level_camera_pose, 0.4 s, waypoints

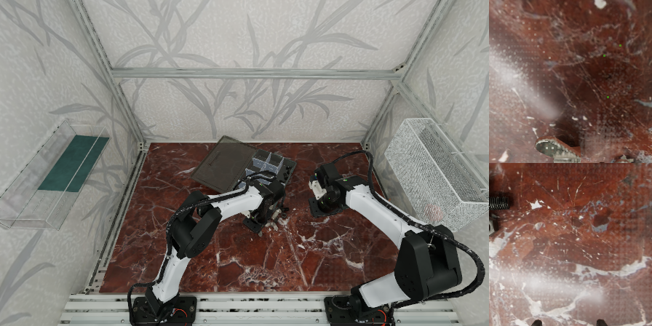R 263 781 411, -7 97 22, 98 3 20, 31. L 49 858 386, 2 100 1, 62 -3 78, 34. Camera 886, 0 77 63, 100 0 0
R566695353493597522598503520031 L512715347502600501562497578034

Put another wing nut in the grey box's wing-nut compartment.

R567696352494598521598502519032 L512717346501600500562499578000
